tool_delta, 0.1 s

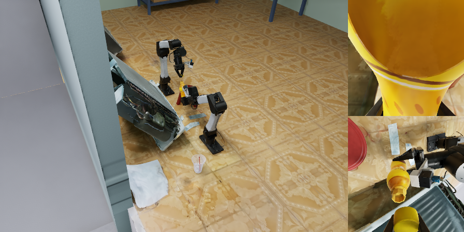R 54 1133 1837, 16 87 -47, 21 -49 -85, 28. L 89 1312 1768, -38 55 74, 89 0 45, 56. Camera 1460, 0 64 77, 100 0 0

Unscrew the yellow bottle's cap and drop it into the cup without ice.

R507493504506504498472 L502501499500500500459
